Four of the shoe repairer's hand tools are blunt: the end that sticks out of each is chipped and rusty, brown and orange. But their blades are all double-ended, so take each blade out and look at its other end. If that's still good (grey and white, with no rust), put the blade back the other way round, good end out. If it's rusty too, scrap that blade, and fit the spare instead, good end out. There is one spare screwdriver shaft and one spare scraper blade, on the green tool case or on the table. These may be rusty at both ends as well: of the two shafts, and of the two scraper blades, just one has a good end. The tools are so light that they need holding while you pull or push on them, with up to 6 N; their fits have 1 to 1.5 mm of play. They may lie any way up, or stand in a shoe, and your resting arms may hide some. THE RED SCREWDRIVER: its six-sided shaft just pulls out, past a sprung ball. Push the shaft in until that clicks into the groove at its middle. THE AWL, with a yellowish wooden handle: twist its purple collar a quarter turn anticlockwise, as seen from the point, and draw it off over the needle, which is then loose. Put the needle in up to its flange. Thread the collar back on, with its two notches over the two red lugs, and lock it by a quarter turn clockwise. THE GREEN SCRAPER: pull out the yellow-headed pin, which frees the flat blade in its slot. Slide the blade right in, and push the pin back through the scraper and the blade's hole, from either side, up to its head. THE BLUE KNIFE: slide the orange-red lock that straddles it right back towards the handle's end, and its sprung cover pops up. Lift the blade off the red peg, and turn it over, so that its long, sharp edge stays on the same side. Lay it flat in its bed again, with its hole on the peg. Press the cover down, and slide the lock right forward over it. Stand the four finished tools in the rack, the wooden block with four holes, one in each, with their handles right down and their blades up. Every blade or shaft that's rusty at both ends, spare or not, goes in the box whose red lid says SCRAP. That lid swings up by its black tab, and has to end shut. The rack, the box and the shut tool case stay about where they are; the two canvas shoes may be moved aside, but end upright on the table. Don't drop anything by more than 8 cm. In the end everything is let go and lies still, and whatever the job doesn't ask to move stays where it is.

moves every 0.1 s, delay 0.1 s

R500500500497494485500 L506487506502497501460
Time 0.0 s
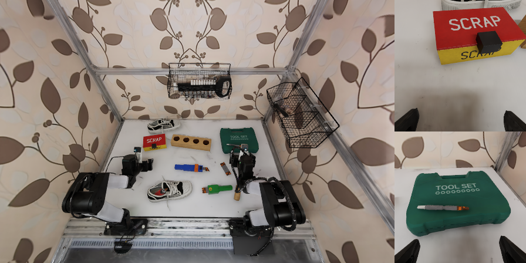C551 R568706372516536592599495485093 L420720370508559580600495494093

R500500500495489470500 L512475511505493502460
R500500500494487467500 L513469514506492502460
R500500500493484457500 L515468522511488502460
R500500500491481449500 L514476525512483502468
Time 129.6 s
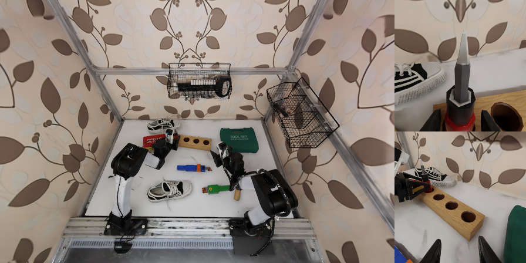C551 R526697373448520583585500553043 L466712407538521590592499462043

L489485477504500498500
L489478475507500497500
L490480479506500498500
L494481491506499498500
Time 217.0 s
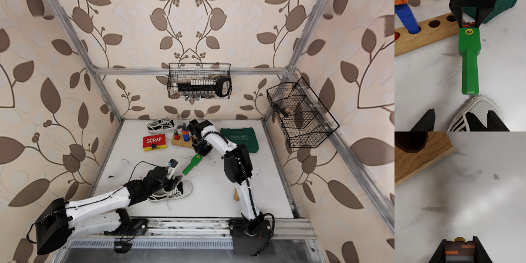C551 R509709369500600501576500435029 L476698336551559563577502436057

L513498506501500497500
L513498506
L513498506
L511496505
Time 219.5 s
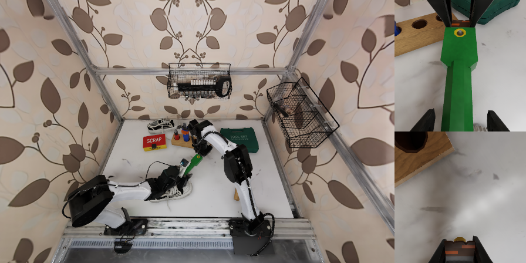C551 R509709369501600501576500435029 L488710344553556564576502435057

L500497503
L499498501
hold
hold
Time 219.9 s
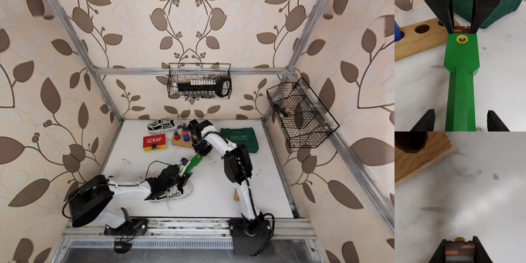C551 R509709369501600501576500435029 L488708345553554565577502436057

L500499500500500499460
L500499499500500499460
L500499500500500499462
L500499499500500499473
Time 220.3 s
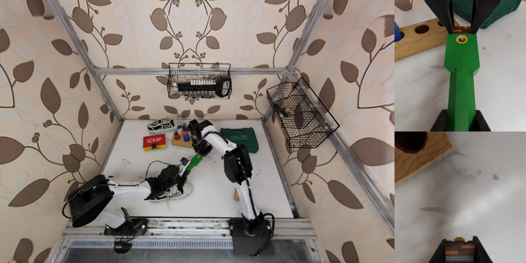C551 R509709369501600501576500435029 L488708345553554565576502435028

L500500499500500499473
L500500499500500500473
R500500500500500500520
R500500500500500500520
R500500500500500500518
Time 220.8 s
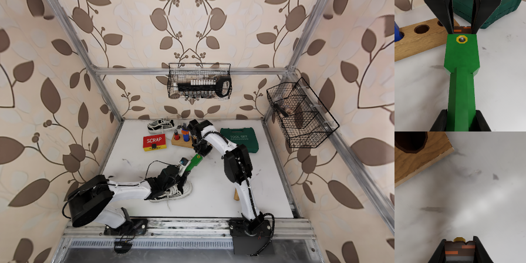C551 R509708369501600501576500435039 L488708345554554564576502435028

hold
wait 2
R501486499
R501471499
R500459499
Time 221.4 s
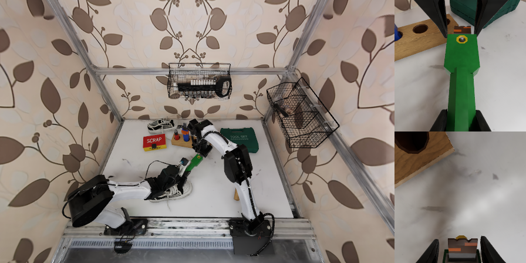C551 R508706370500600502576501435048 L489708345554555564576501435028

R502471496
R505489492496500498500
R507505489494480496500
R505507492496460496500
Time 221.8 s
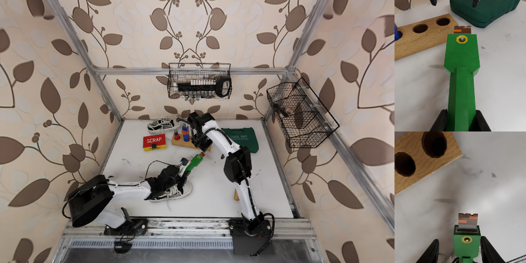C551 R508696371498600504577504436048 L489708345554555564576501435028

R502506495497442497500
R502505497498433497500
R502505497498428497500
R501504498499426497500
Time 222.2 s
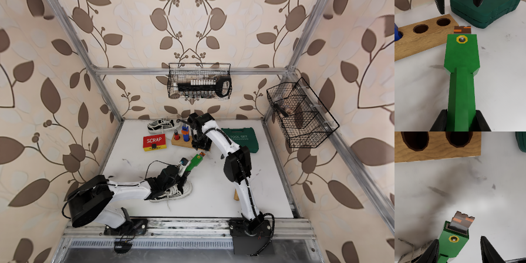C551 R508696370500600502598501480048 L488708345554554564576501435028

R507503495507445499493
R515502493515465501493
R522498491522482504500 L503499503494502495490
R518482502531490509500 L506499506488505491490
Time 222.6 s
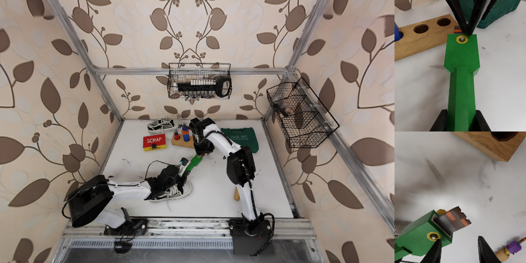C551 R511702365502600499596498528042 L488708345554554564576502435028

R514476512536495512500 L509498508483507487490
R514481514535497512500 L515495508480509484490
R515486512533498510500 L521493505479511482490
R515487511533499510500 L523497502477513482490
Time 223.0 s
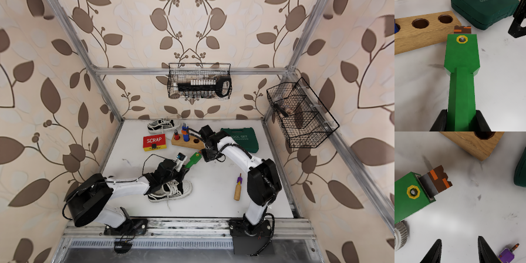C551 R521700359493597524594498534042 L487707349561556556575485435028

R515485510534499510500 L522501500476513483490
R516482510534499510500 L521501500476514483490
R516479510534499510500 L521499500476514483490
R516478510534500510500 L520496500476514482490
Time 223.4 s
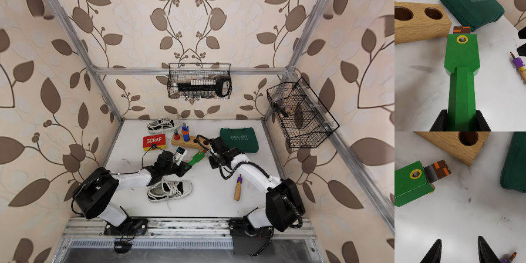C551 R528700355486588546594496534042 L491708352573556540566460436028

R509479512527500508500 L520495500476514481490
R502480515520500506500 L519495499476514481490
R496481517514499504500 L518495499476514481490
R496486513510499503500 L517494500476514481490
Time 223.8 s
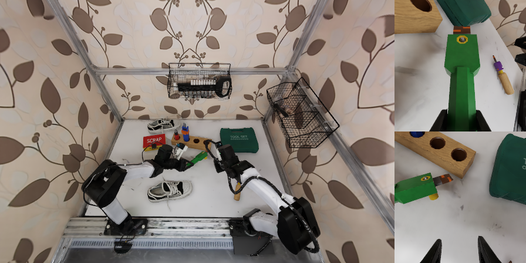C551 R532698355481576562594496534042 L494708355583550523553438443028

R498490509508500502500 L517491501477514480490
R499492507507500502500 L517490502478514480490
R500493506506500501500 L516489501478514480490
R500493504504500501500 L516489501478514480490
